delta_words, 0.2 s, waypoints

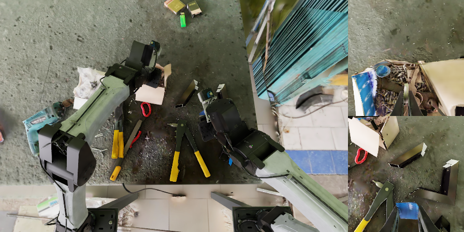R 104 600 182, -24 79 56, 92 0 39, 28. L -80 660 376, 22 83 51, 92 0 -39, 8. Camera 751, 0 96 29, 100 0 0

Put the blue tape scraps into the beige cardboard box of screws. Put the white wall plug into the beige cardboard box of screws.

R right 0 tipaway 0 close 5 L ccw 1 close 2
